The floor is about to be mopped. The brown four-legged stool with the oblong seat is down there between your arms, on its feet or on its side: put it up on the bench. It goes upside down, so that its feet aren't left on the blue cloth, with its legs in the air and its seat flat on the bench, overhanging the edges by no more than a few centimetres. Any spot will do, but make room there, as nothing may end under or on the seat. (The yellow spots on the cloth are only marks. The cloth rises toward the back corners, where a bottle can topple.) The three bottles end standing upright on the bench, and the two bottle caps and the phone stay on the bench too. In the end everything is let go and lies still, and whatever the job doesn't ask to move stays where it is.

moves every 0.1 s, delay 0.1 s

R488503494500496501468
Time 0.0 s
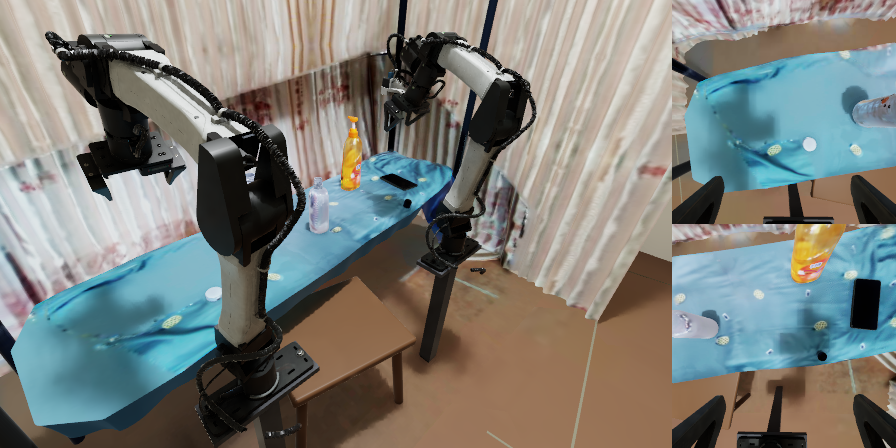C531 R546564501468587537576500565094 L410565389468586539576498565094

R476506488500492501468
R457510478501487502483
R444510472503484504500
R436512468504483506500
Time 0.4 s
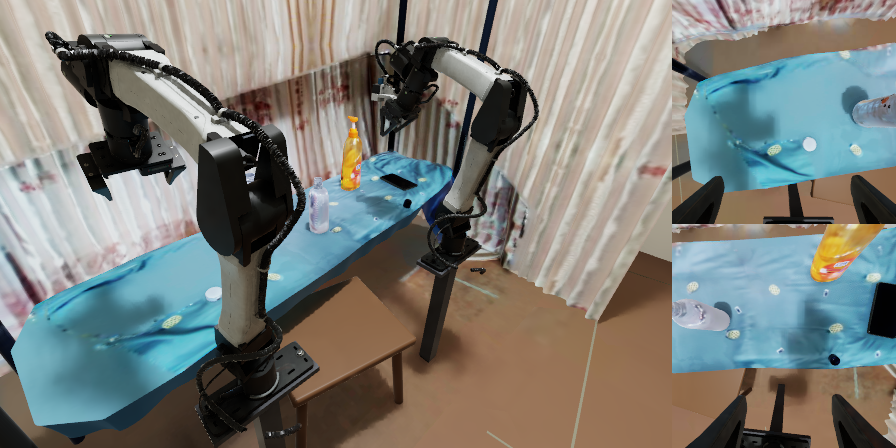C531 R534569494464589528564502577062 L410565389468586539576498565094

R434511468505484507500
R432512469506486508500
R430515471507487509500
R434520478506490508500
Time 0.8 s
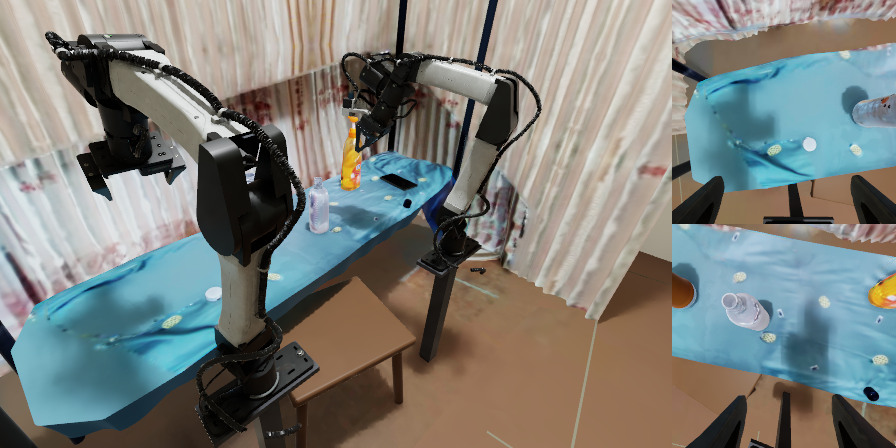C531 R514576480455587520544502590062 L410565389468586539576498565094

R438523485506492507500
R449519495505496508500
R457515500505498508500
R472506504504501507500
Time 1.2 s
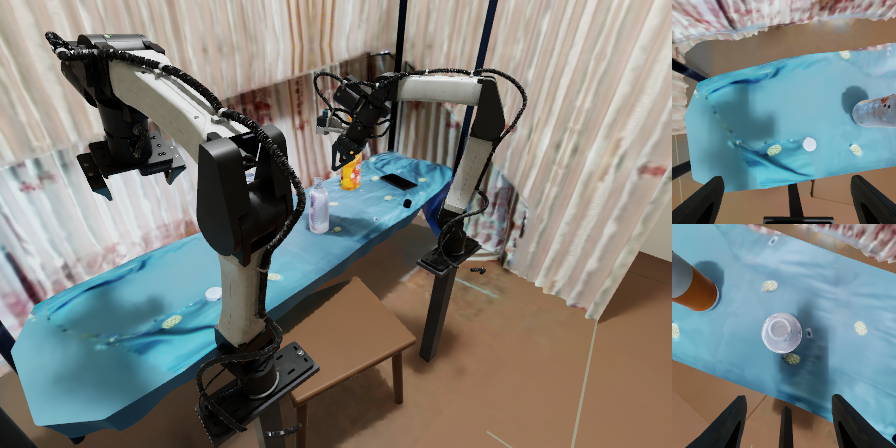C531 R499587474451586517534501594062 L410565389468586539576498565094

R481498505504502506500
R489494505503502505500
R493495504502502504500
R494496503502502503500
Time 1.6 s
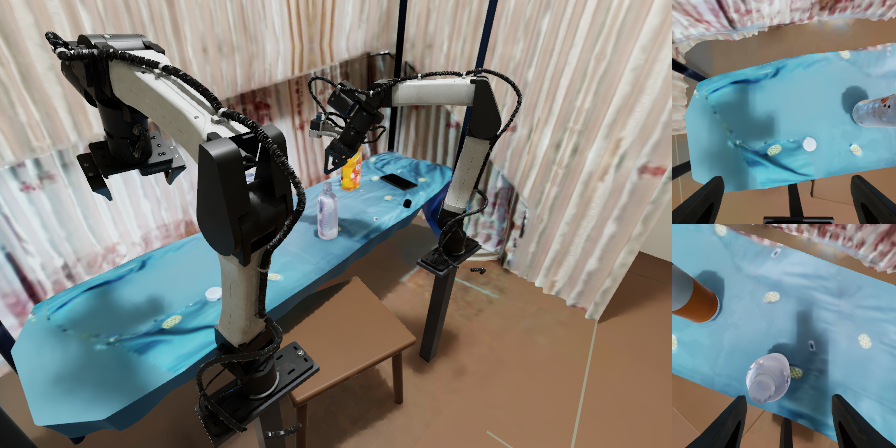C531 R495587475449584519534500594062 L410565389468586539576498565094

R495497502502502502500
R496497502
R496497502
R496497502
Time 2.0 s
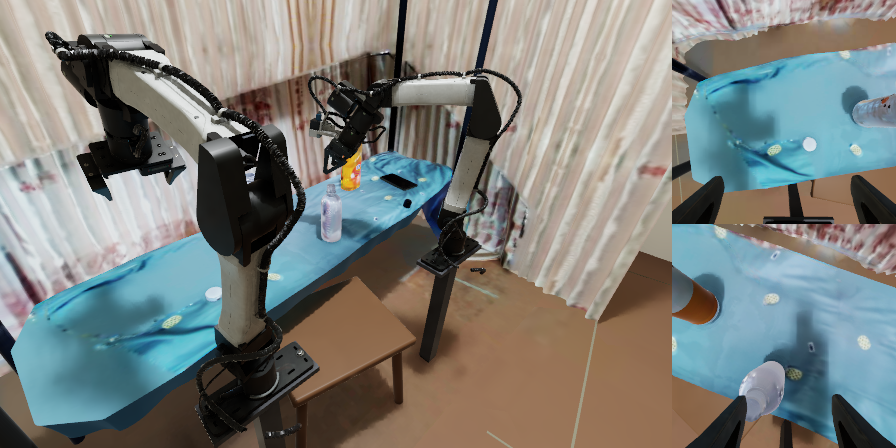C531 R495587475448584519534500594062 L410565389468586539576498565094

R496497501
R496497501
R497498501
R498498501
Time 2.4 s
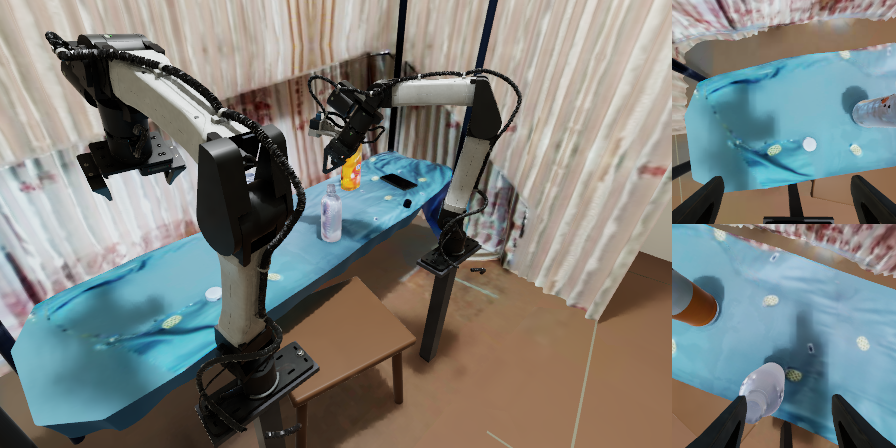C531 R495587475448583520535499594062 L410565389468586539576498565094

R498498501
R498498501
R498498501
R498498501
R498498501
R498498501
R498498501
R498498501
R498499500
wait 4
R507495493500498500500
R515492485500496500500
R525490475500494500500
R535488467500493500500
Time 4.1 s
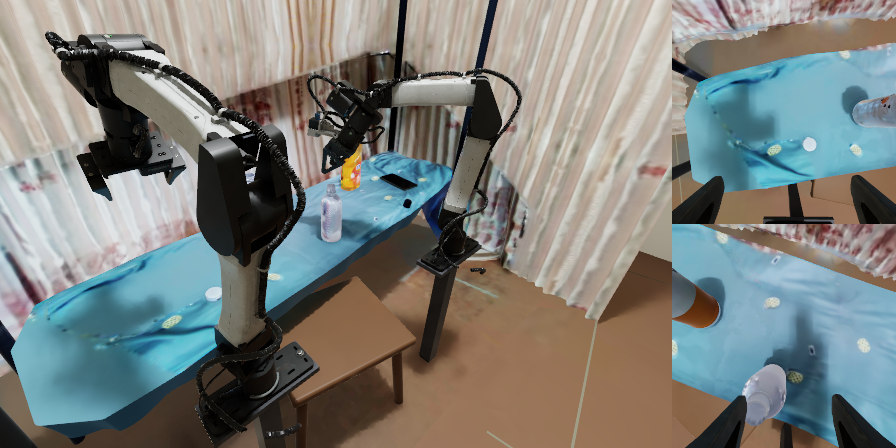C531 R495586473446582520533499594062 L410565389468586539576498565094

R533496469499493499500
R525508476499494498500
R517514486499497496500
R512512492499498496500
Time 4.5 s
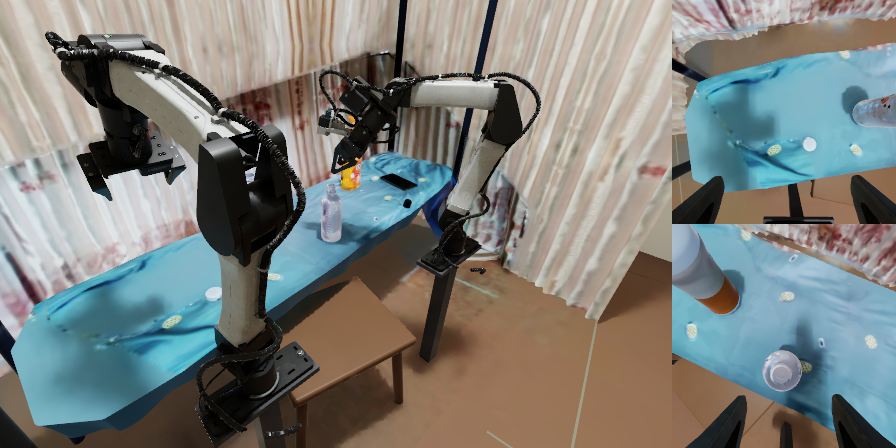C531 R501586465445582516527499596062 L410565389468586539576498565094

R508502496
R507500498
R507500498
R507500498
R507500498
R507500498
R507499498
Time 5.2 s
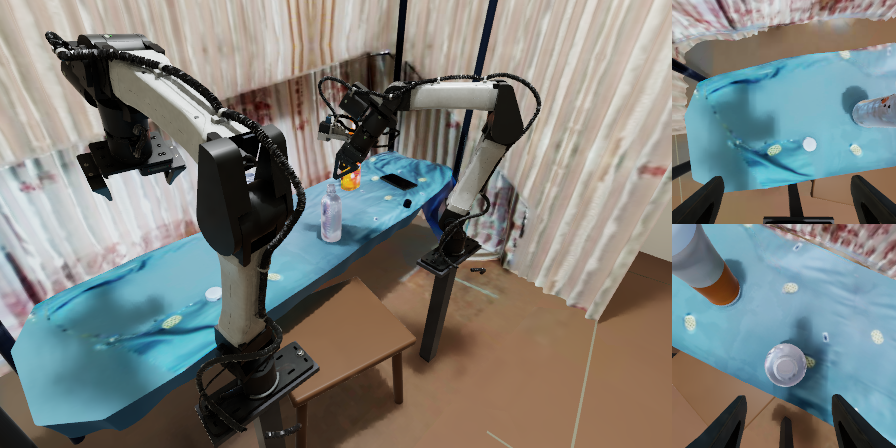C531 R501587464445582516527499596062 L410565389468586539576498565094

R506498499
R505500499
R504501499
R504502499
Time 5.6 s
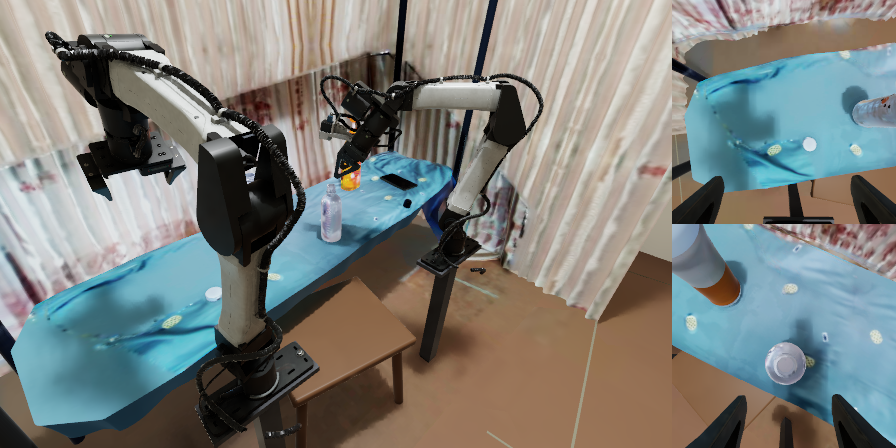C531 R502586464444582516527499596062 L410565389468586539576498565094

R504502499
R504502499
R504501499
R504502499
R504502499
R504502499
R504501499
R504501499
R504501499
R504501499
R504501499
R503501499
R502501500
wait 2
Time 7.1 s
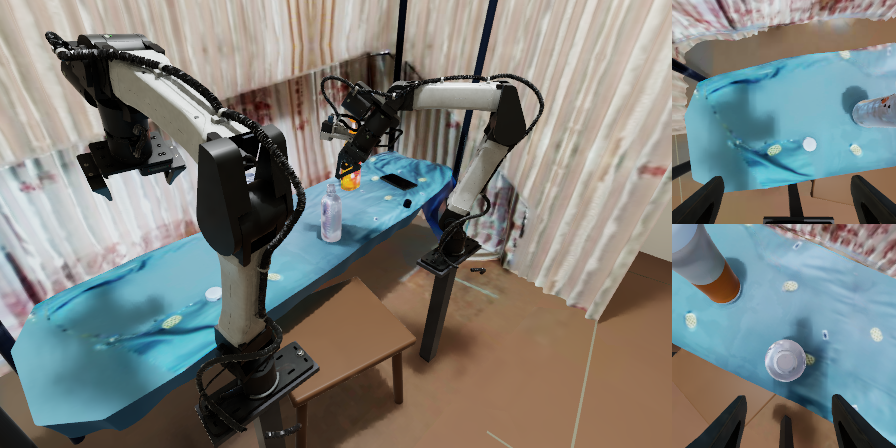C531 R503586464445582516527499596062 L410565389468586539576498565094

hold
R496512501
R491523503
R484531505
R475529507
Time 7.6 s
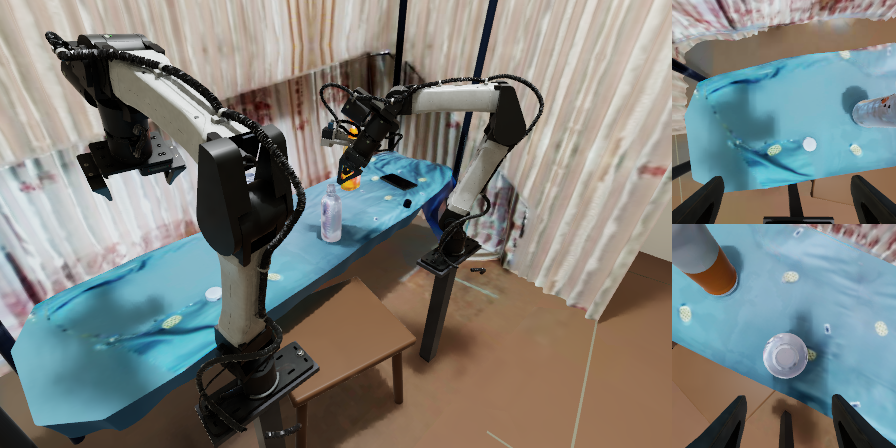C531 R504592463449585515527499596062 L410565389468586539576498565094

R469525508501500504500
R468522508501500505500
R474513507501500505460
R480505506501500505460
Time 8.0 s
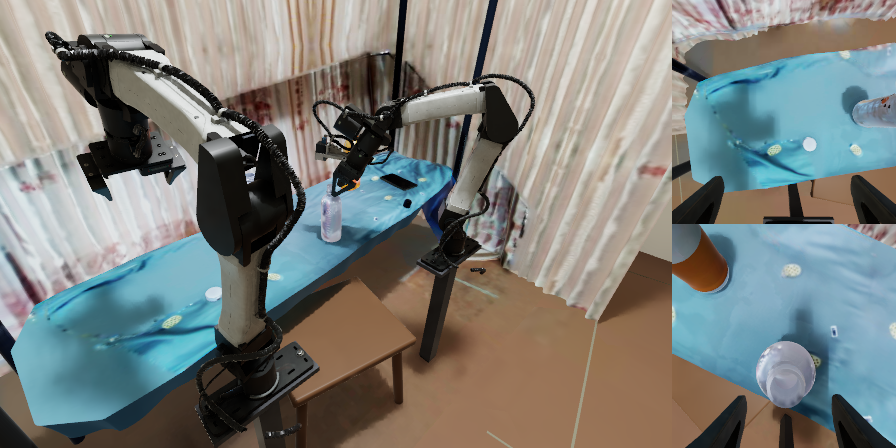C531 R499601465449585515527499596043 L410565389468586539576498565094

R484500505501500505460
R487500504501500504473
R487500504501500504474
R487500504501500504475
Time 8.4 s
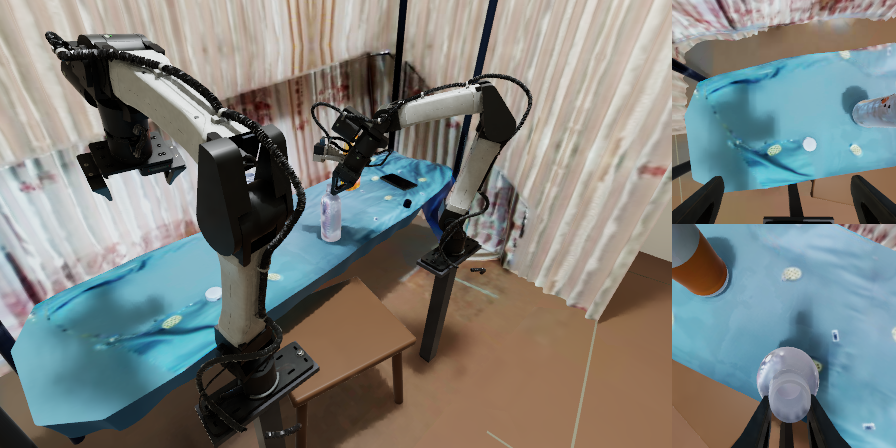C531 R498601465448584515527499596025 L410565389468586539576498565094

R487500504501500504490
R487499504501500504490
R487500504501500504490
R488500504500500503490
R489500503500500503490
R490500503
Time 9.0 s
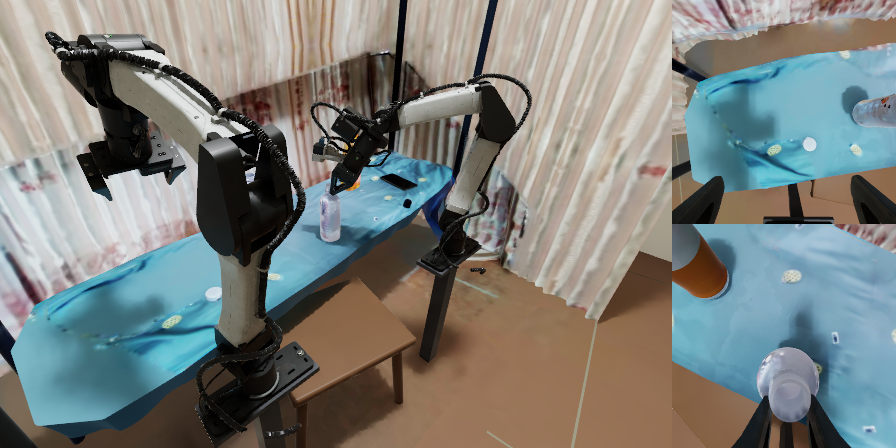C531 R498601465448584515527499596025 L410565389468586539576498565094

R490500502
R490500502
R490500502
R490500502
R491500501
R493500501
R493500501
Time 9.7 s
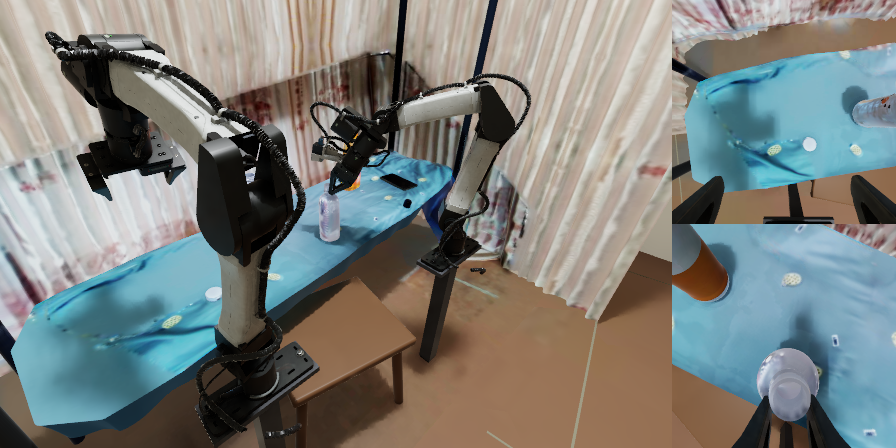C531 R497601465447583515527499596025 L410565389468586539576498565094

R493500501
R493500501
R493500501
R493500501
R493500501
R494500501
R495500501
R497501500
R498501500
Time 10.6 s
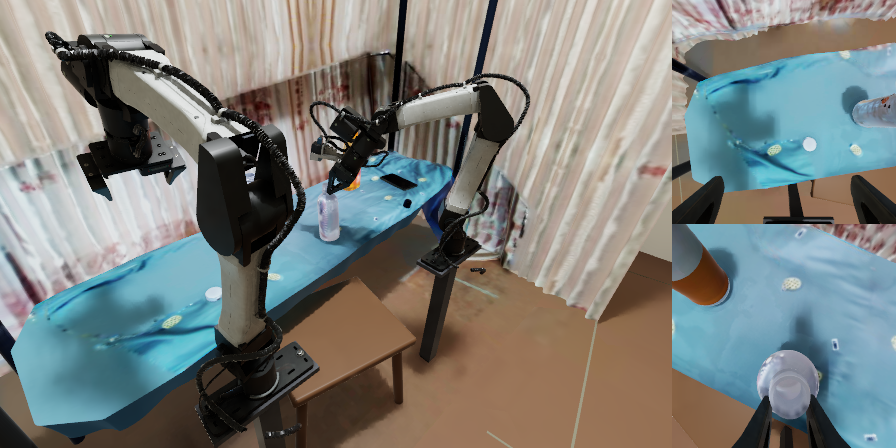C531 R496600466445582516527499596025 L410565389468586539576498565094

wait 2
R497487503501500502490
R495472507501501505490
R504468521501506504490
R513464534501511504490
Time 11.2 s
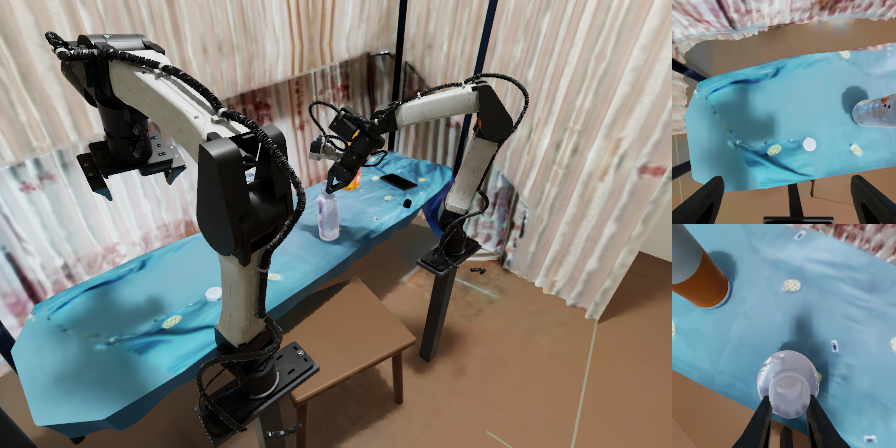C531 R495598468445582517528499596025 L410565389468586539576498565094

R524470546501515503490
R532475550501516502490
R535477551502517502490
R534475550502516503490
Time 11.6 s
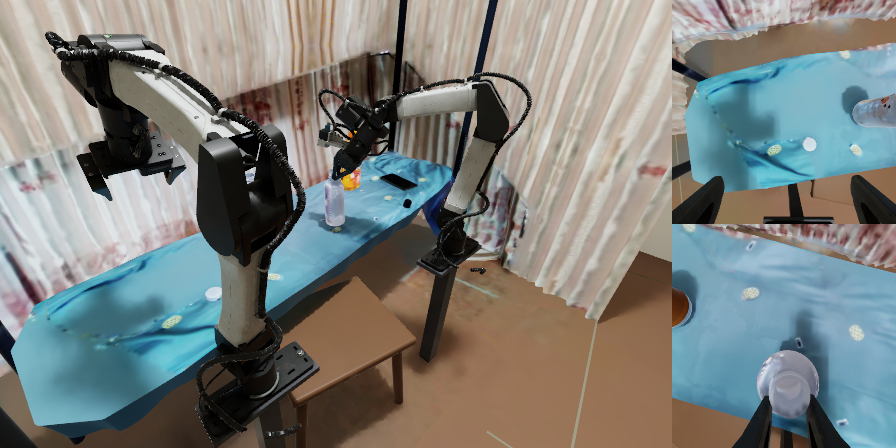C531 R503596485451583527548499588025 L410565389468586539576498565094

R532472549503516505490
R531472550504516505490
R530475550503516504490
R529479550503515504490
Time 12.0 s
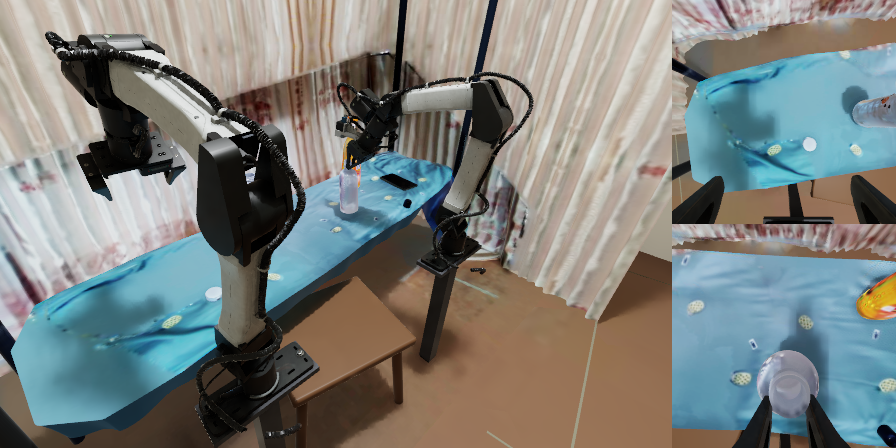C531 R515594503457582539566499575025 L410565389468586539576498565094

R528484551502515503490
R528488551502515502490
R524488549503515503490
R522486548504514503490
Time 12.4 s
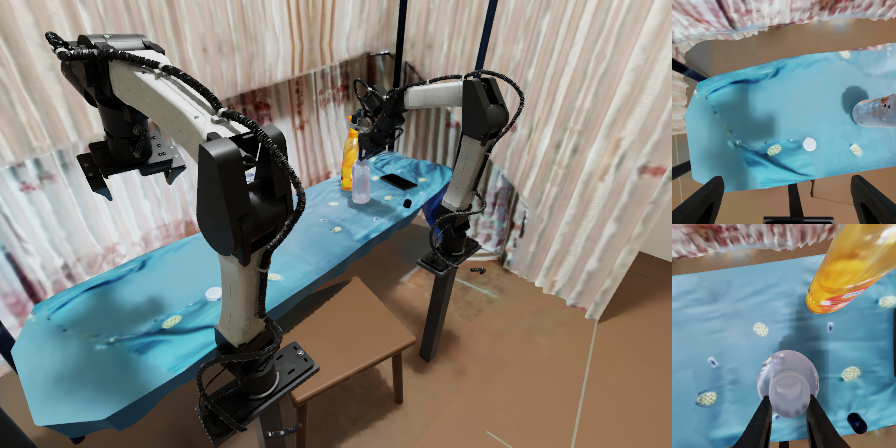C531 R526595519467583545579499561025 L410565389468586539576498565094

R518486544505512504490
R515487543506512504490
R509493532506509504490
R504497524506506504490
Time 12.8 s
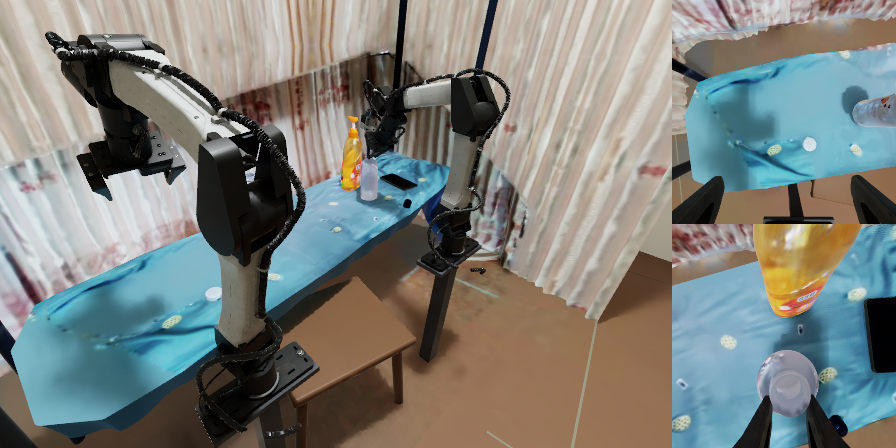C531 R532598530473584547586499551024 L410565389468586539576498565094

R501502514505504503490
R502509507503503502490
R503508504501503501490
R502502504501503501490
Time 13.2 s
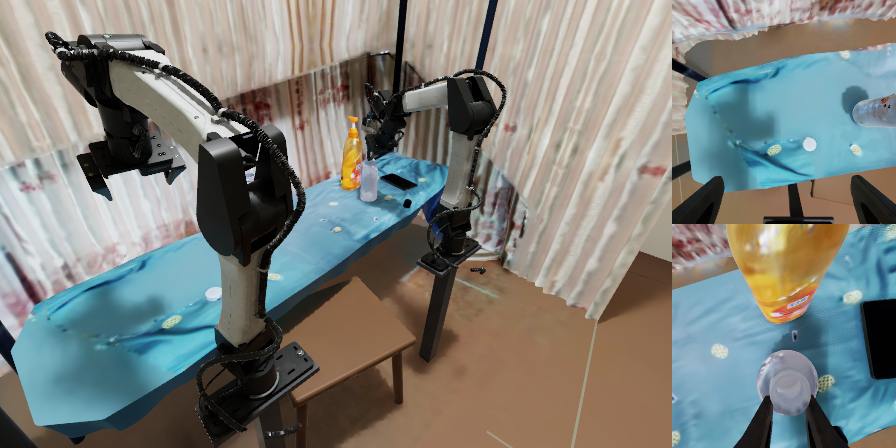C531 R532600533472582550587499550024 L410565389468586539576498565094

R504503501
R504503500
R505503500
R505503500
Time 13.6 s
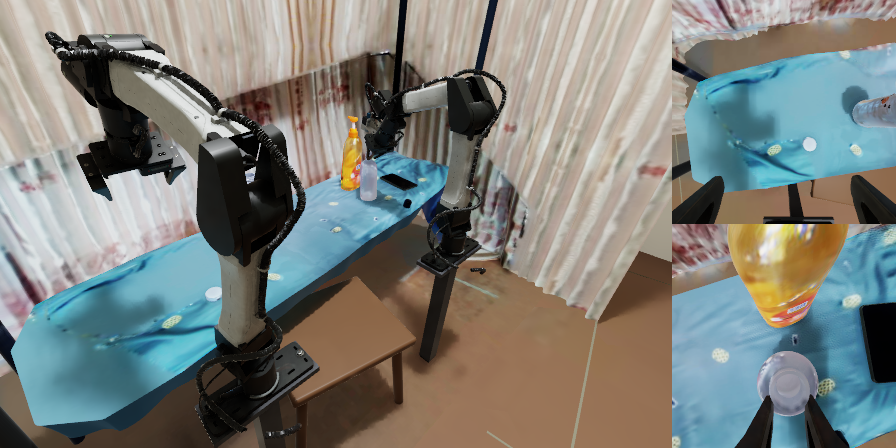C531 R532600533471581551587500550023 L410565389468586539576498565094

R505504500
R505504500
R506506497498502499500
R506506497498502499500
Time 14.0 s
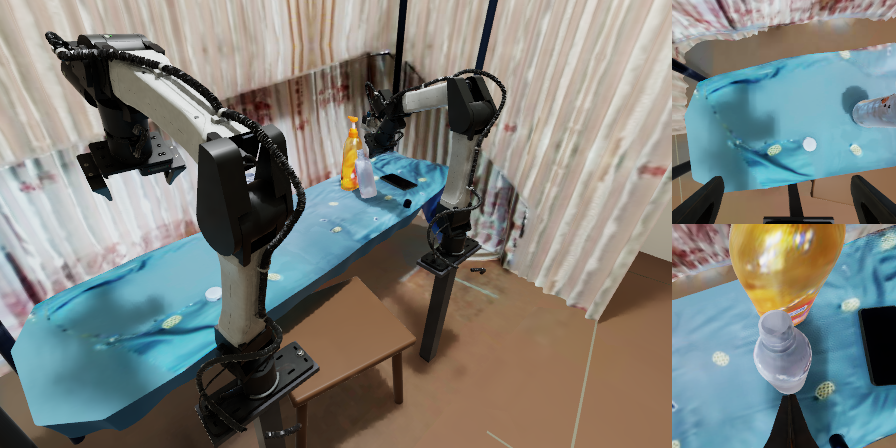C531 R531599534471581552587500549000 L410565389468586539576498565094

R506505497
R500500500500500500500
R500500500
hold
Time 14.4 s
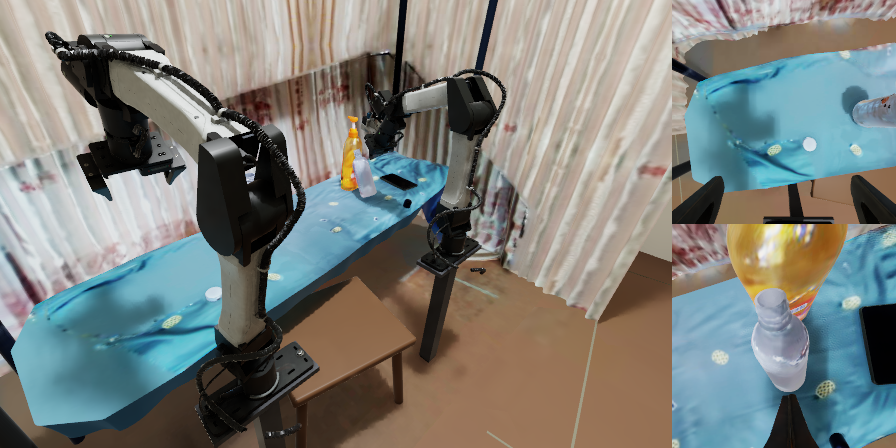C531 R531600533471581551587500549000 L410565389468586539576498565094

hold
hold
R501501499
R500504499502499501540
R499506500504498502540
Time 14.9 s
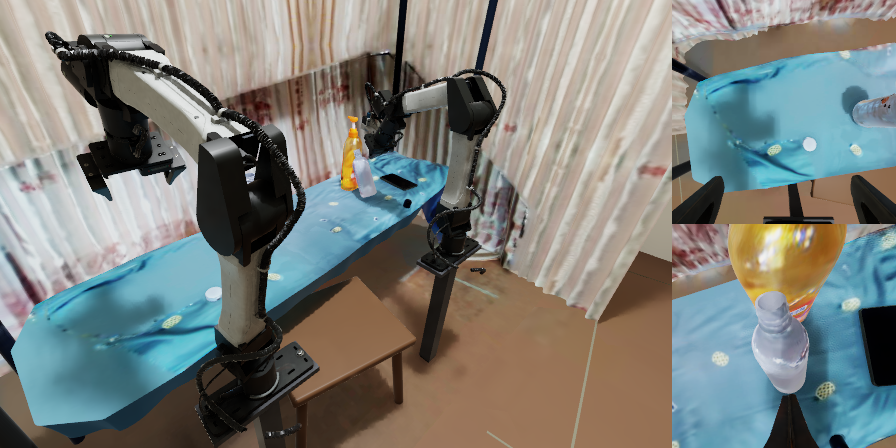C531 R531600534471580552587500549014 L410565389468586539576498565094

R498509500509496504540
R497505502514494506540
R495498503519493507540
R493488505522492509528
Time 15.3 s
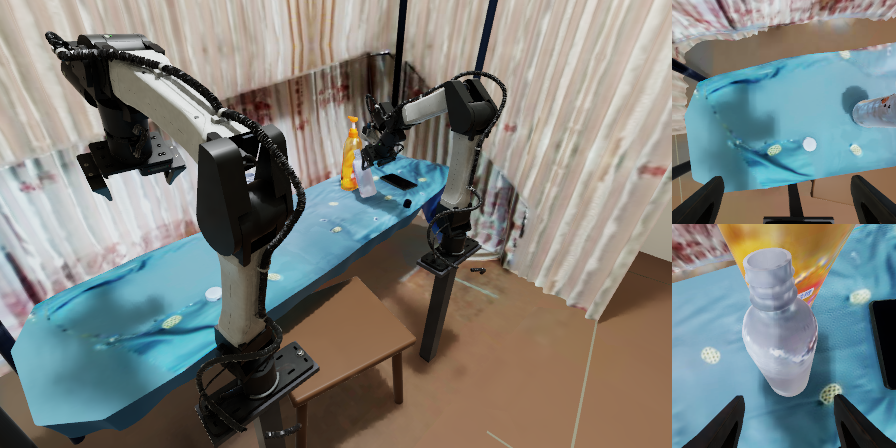C531 R532610532469578554585498552082 L410565389468586539576498565094

R491483509522492509512
R490482511521493509500
R488486516516495507500
R487489520512497505500
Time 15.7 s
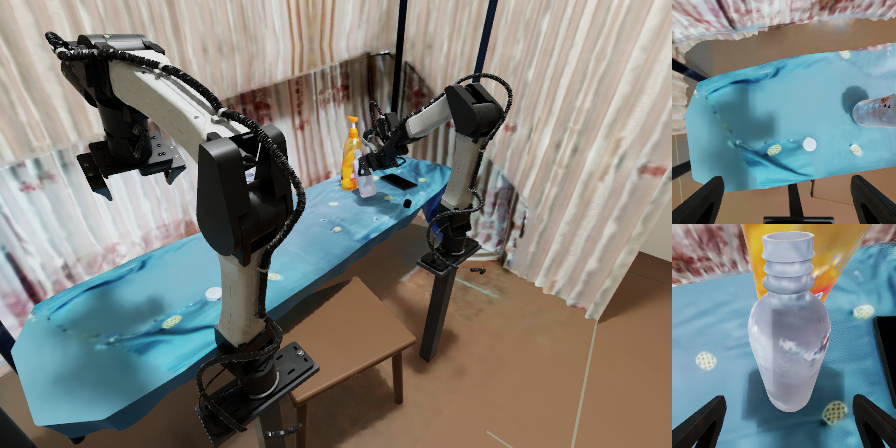C531 R531612533462568562583495556093 L410565389468586539576498565094

R484495525508498504500
R483506527503499502500
R483504526503499502500
R483497525505499503500
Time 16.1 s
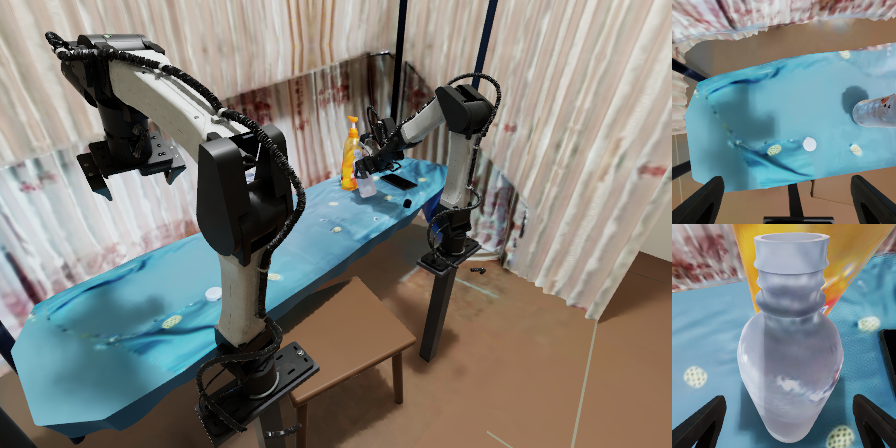C531 R527618539462568563582494556093 L410565389468586539576498565094

R486490520506499504500
R488490517506499503500
R490488513505499503500
R492488511504499503500
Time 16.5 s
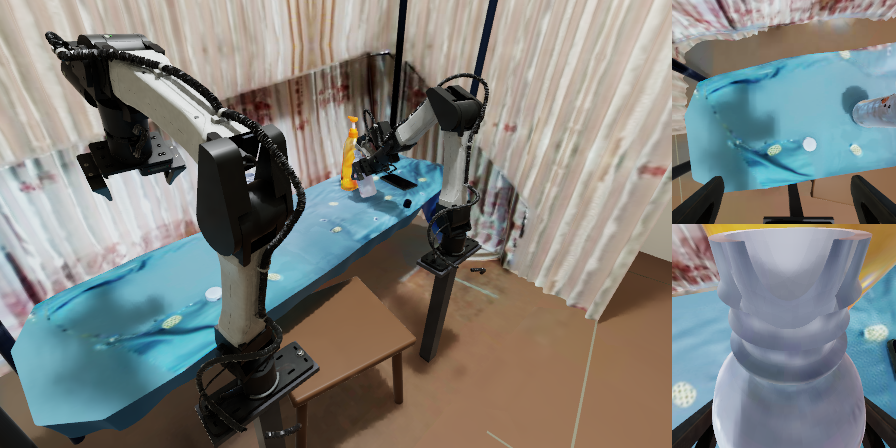C531 R525619542461566564583494556093 L410565389468586539576498565094

R494487509504499502460
R494487508504499502460
R494488507504499502460
R494488507504499502460
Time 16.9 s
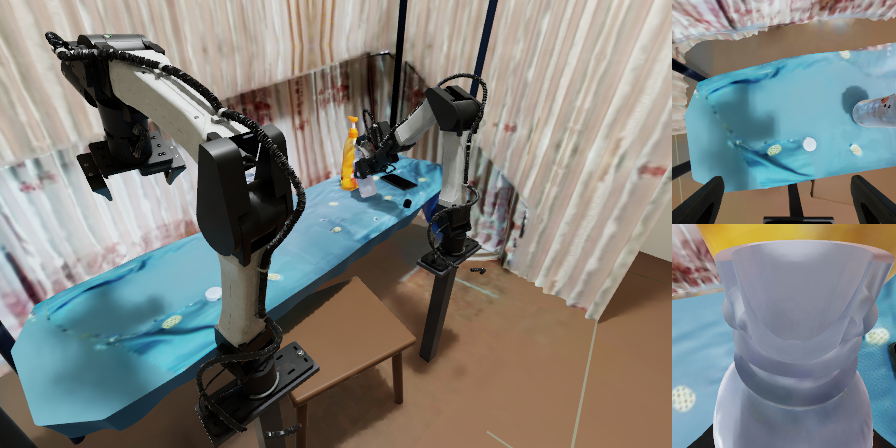C531 R525619543461566564582494556061 L410565389468586539576498565094

R495488507504499502460
R495488508504499502460
R495488508504499502490
R495488507504499502490
R494488507504499502490
R494488507504499502490
R494488507504499502490
R495488507504499502490
R495488507504499502490
R495488507504499502490
R495488507504499502490
R495488507504499502490
R495488507503499502490
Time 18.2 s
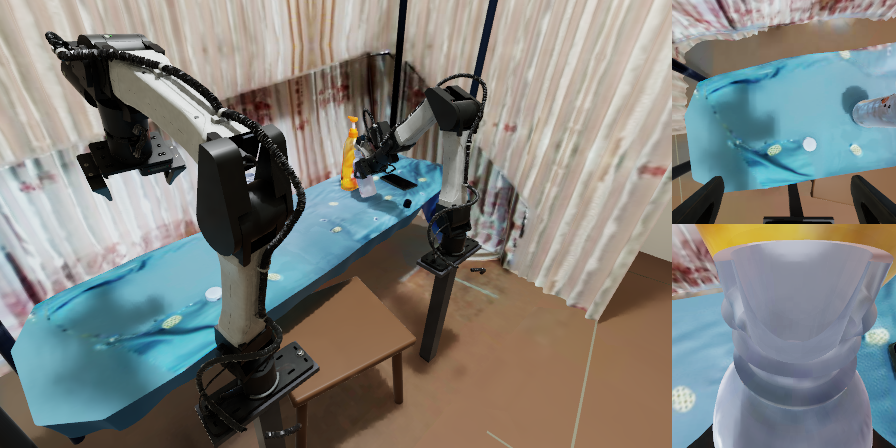C531 R525619543461566564582494557061 L410565389468586539576498565094

R495488506503499502490
R496489505503499502490
R497491503503500502490
R497492502
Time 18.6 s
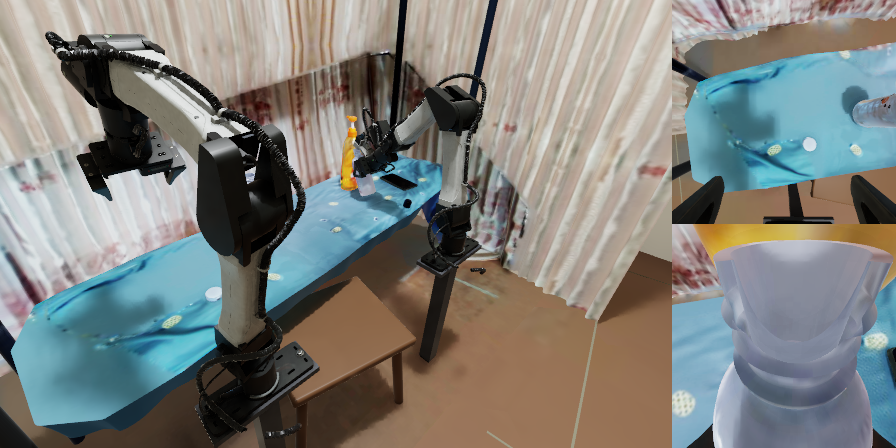C531 R524618544460565565582494557061 L410565389468586539576498565094

R497492502
R498492503
R498492503
R498492503
R498492503
R498492503
R498492503
R499492503
R499493502
R499494501
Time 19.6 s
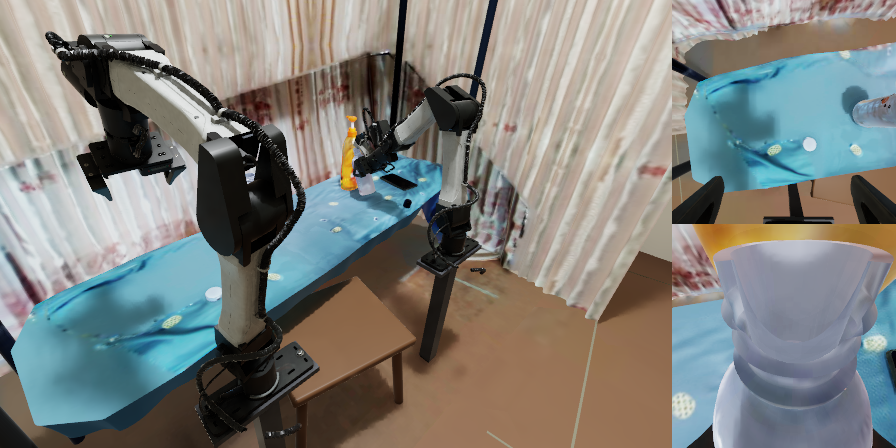C531 R524618544460564565582494557061 L410565389468586539576498565094

R500495501
R500495501
R500485501505500504490
R500475502510500508490
R503475496513500511490
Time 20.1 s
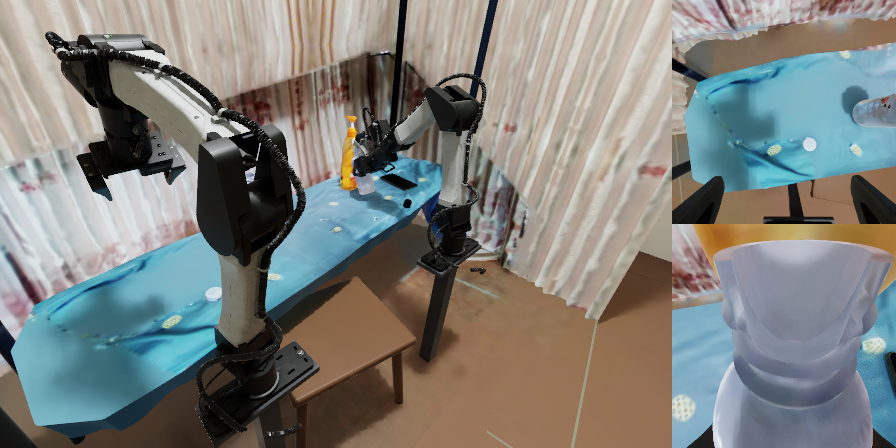C531 R523616545459561567582494556061 L410565389468586539576498565094

R508478488513499512490
R511480484514499514490
R513480485515500515490
R512481486516500516490
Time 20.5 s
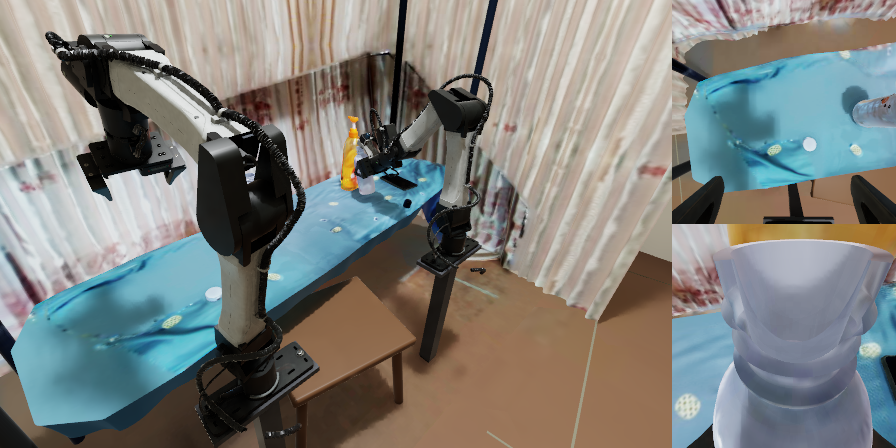C531 R526616541453550573582495557061 L410565389468586539576498565094

R511481486516500517490
R510481487516500517490
R510480488516500517490
R508481490515500515490
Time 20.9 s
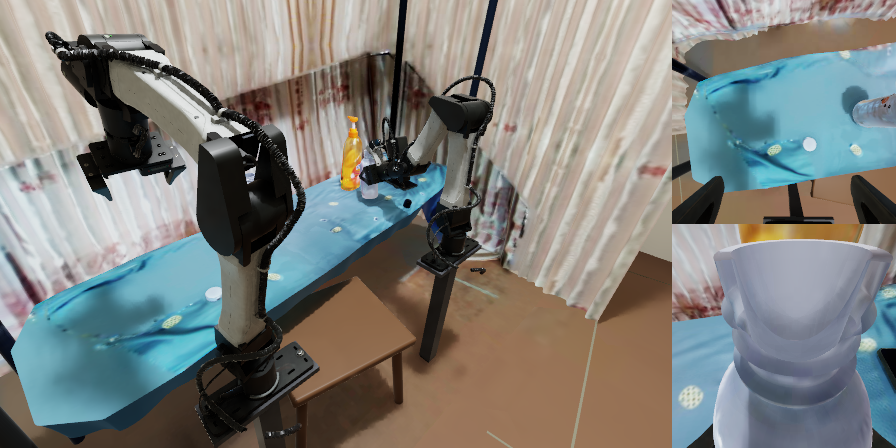C531 R530617536449537577583498556061 L410565389468586539576498565094

R507484492513499513490
R505499493507499509490
R505513492500500504490
R504513493498500503490
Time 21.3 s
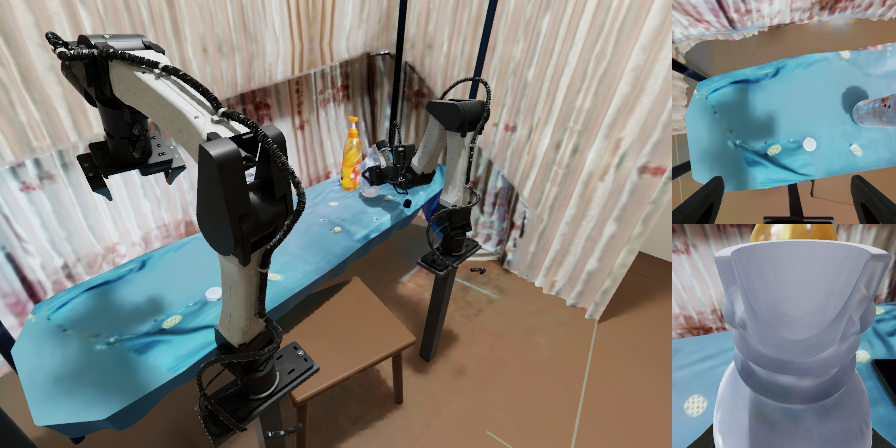C531 R531616535446525580583499556061 L410565389468586539576498565094

R503508493
R503503494
R503503494
R504505494
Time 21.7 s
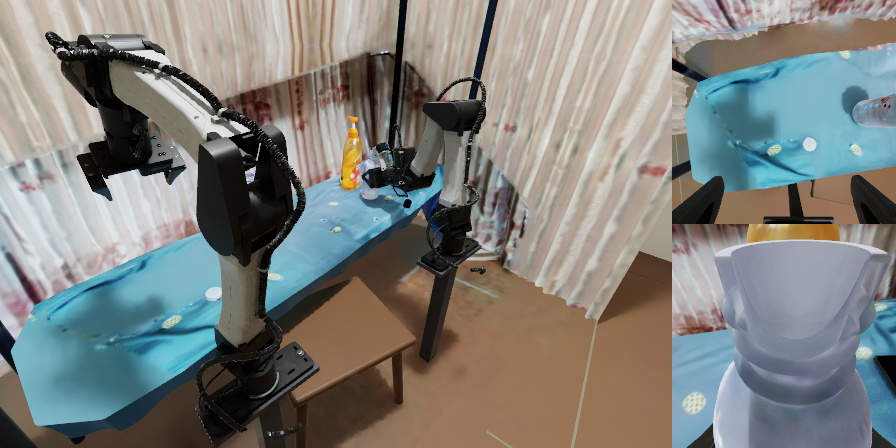C531 R531616535446524580583500556061 L410565389468586539576498565094

R504506493
R504506493
R504507493
R504506494
R504506494
R504506494
R504506494
R504506494
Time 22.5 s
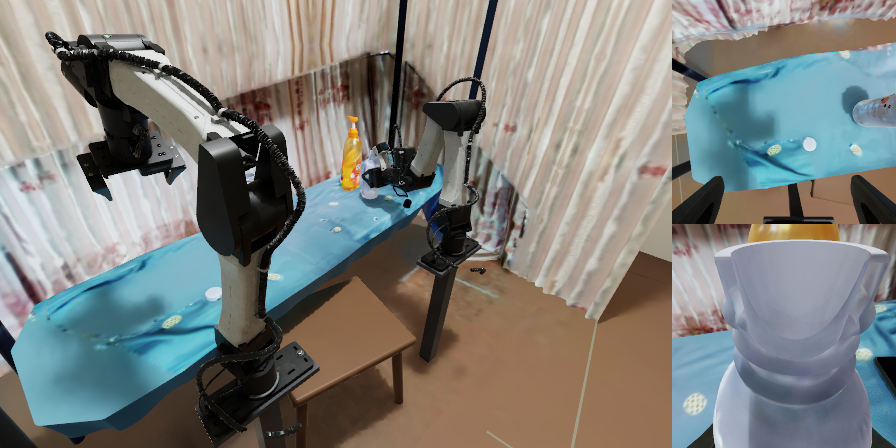C531 R531616534446524580583500556061 L410565389468586539576498565094

R503505495
R502502497
hold
hold
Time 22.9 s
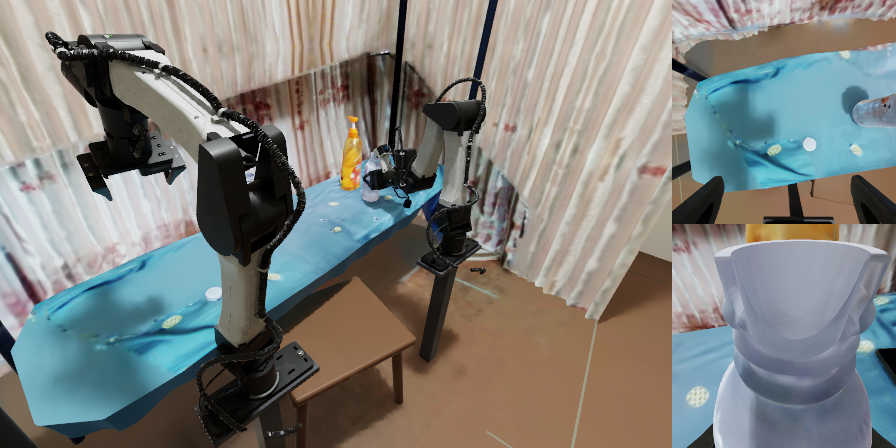C531 R532618533445526580583502556061 L410565389468586539576498565094

hold
R501499499500500500533
R501500499500500500533
R500500499500500500528
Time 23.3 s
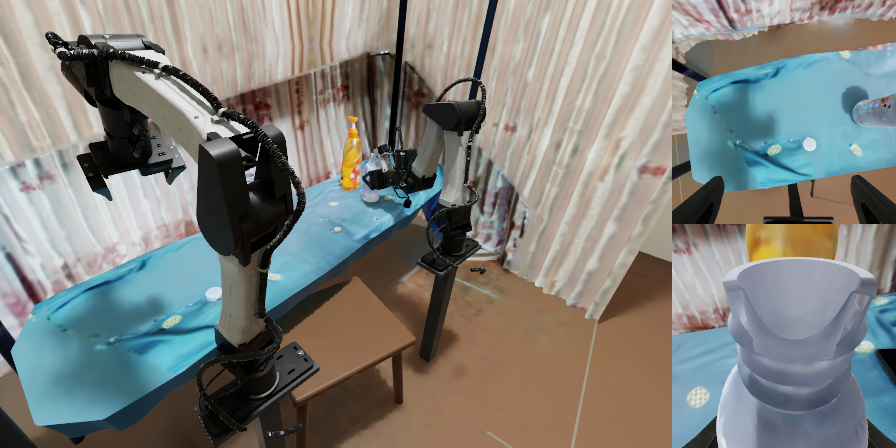C531 R532616533445524580583502556092 L410565389468586539576498565094

R501504498
R501508498497500498500
R501509497496500498500
R501510497496500498500
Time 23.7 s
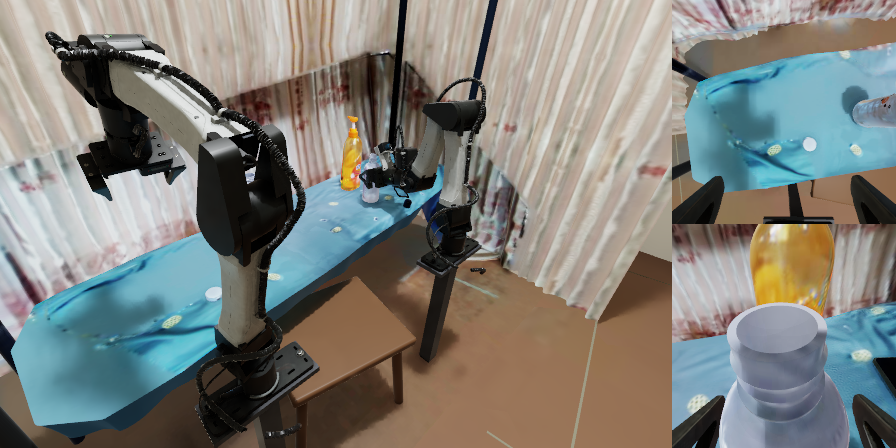C531 R532615534445521581583501556093 L410565389468586539576498565094

R507507489494500496500
R512503481492500495500
R516497477489500493500 L509500510501504501476
R516496476486500490500 L518499520503508501476
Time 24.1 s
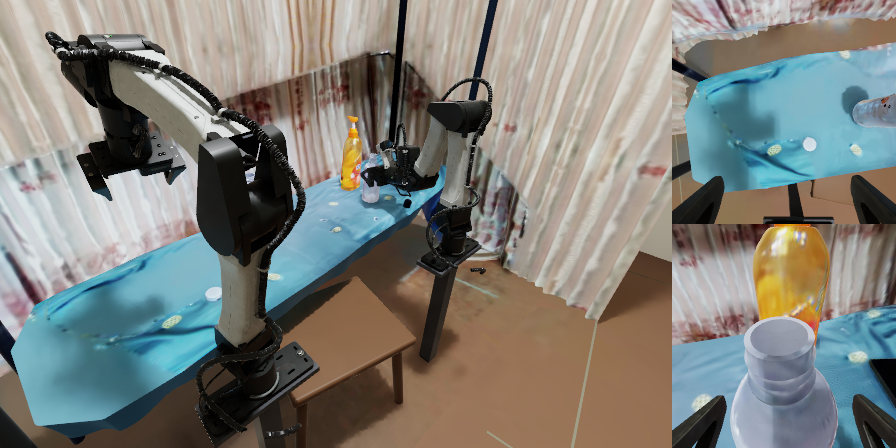C531 R534609531445519581583501556093 L411565389469586539576498564083

R514501477480500487500 L532499535505513503487
R513506478475499484500 L540496543508516505500
R511502482473499482500 L547492551511518506500
R511500482471499480500 L548490554514518507500
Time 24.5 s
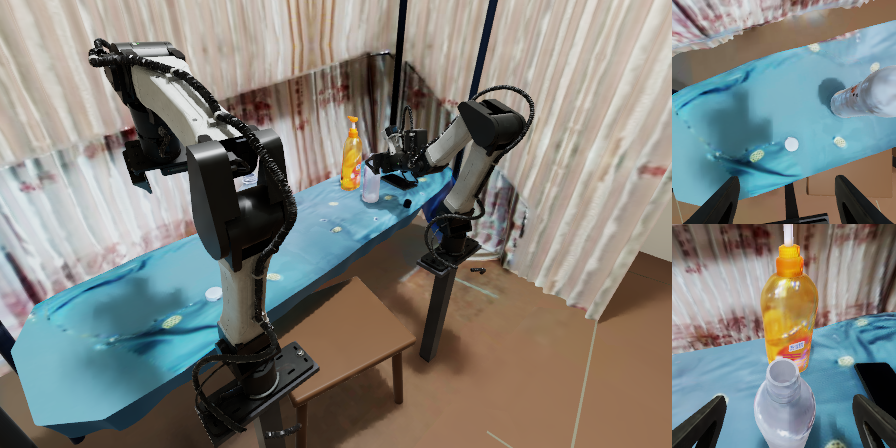C531 R537596528446526580583501555093 L425567402479586547589497546071

R511498479469499479500 L546493558515517507500
R513497476467499478500 L545496560515516507500
R516493468466500477500 L536498558515512507500
R520491461466500476500 L529499556514509506500
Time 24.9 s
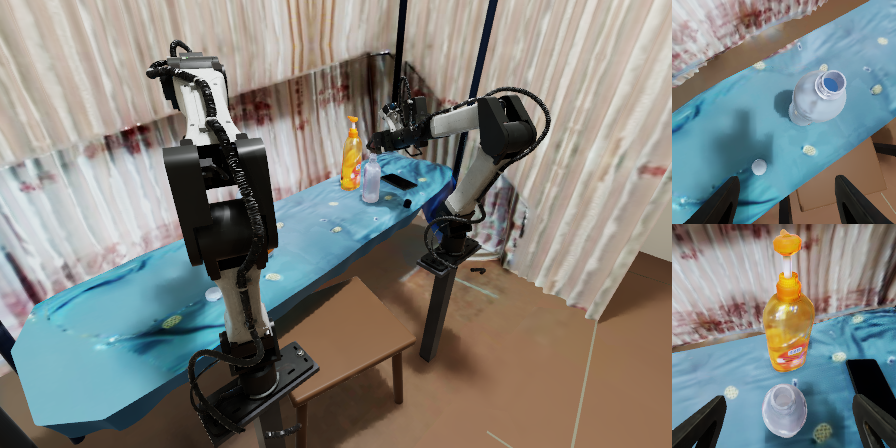C531 R537581528449544574583502556093 L444569418489580559597497523071

R524493451465502475500 L515503549512505505500
R527498444463502474500 L507507544510502504500
R527506437464503474500 L500504531508500503500
R530509434466504475500 L498497520507499502500
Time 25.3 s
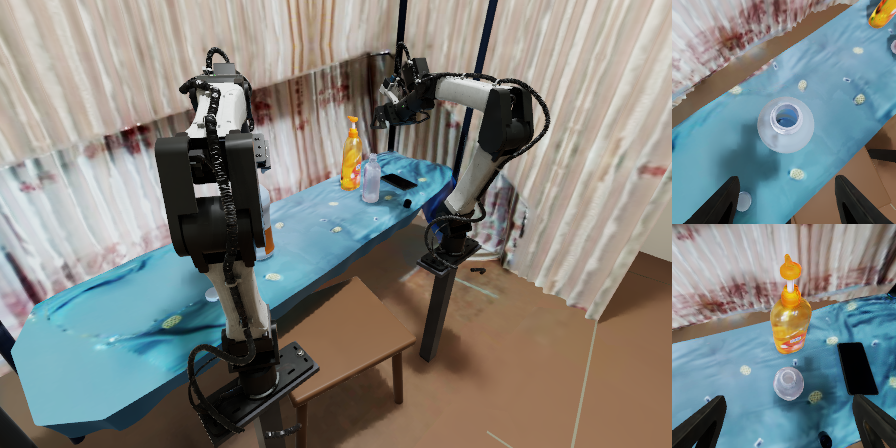C531 R539565520456562565584502555093 L449574430491576564599499516071

R530516436469505477500 L497492513506498502500
R530517442473506480500 L498493510505498502500
R527520456478505483500 L498494508504498501500
R523521467483504486500 L499495508504498501500
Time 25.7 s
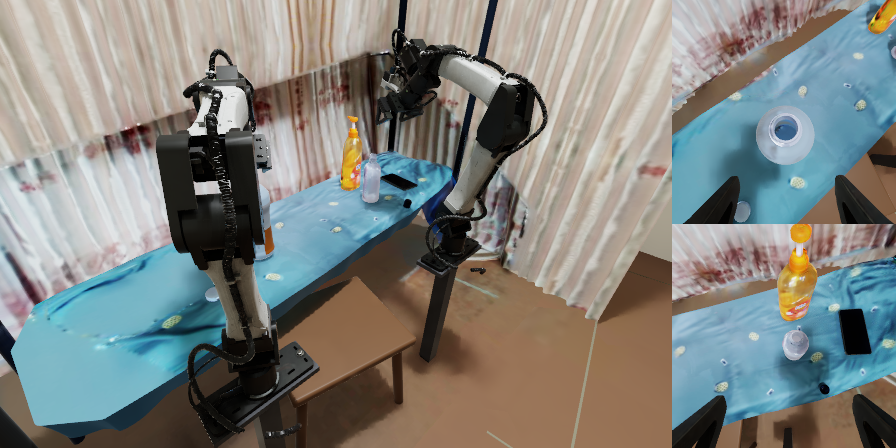C531 R542562508464576554585503553093 L449573431490575565599500516071

R519520476486503488500 L499495507504499501500
R516518480489502489500 L499495507504499501500
R514515482490501490500 L499495507504499501500
R513514483491501490500 L499496507504499501500
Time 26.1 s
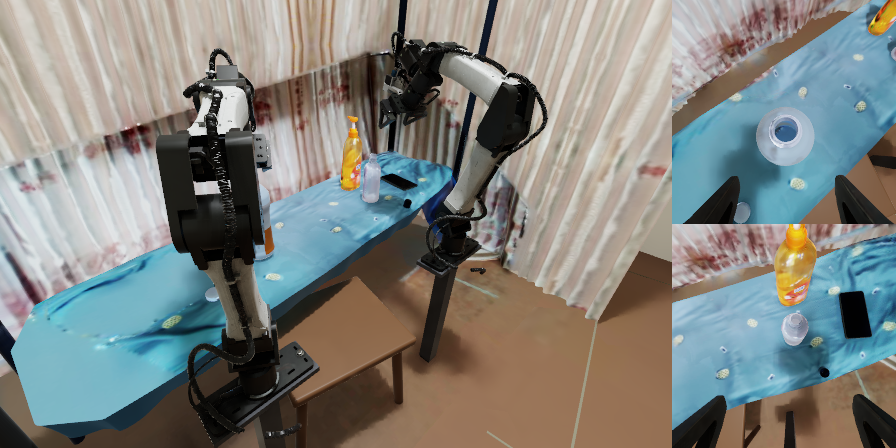C531 R544564506467579551586503551093 L448573431490575566599500516071

R512513484491501491500 L499496506503499501500
R512513484491501491500 L499496506503499501500
R512513484491501491500 L499496506503499501500
R512512484492500491500 L499496506503499501500
R512512484492500491500 L499496506503499501500
R512512484492500491500 L499496506503499501500
R512512484492500491500 L499496506503499501500
R512512484492500491500 L499497505
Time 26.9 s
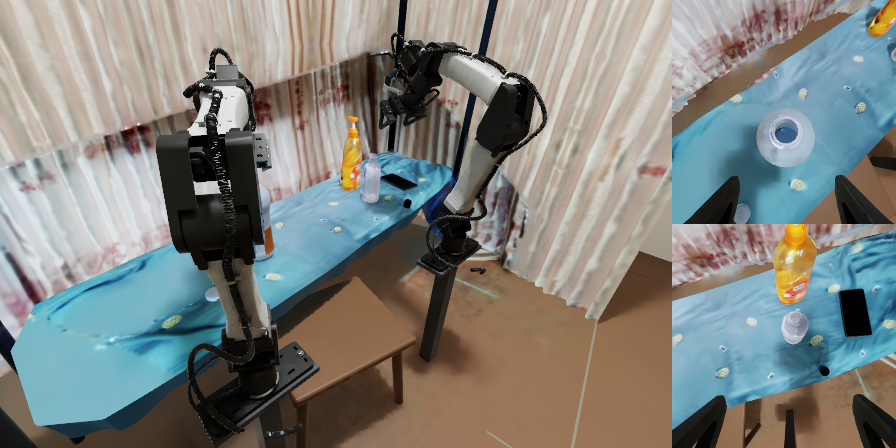C531 R544565506468580551586503551093 L448572432489574567599500516071

R512512484492500491500 L500498504
R512511485492500492500 L500500503
R511510486493500493500
R509508488494500495500
